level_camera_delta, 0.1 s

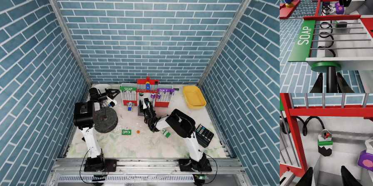R 37 767 564, -20 1 98, 98 -1 20, 49. L -174 717 613, 90 0 43, 0 100 0, 25. Camera 893, 1 77 64, 100 -1 0

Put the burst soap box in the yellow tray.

R499496500501500502501 L500500500500500500499
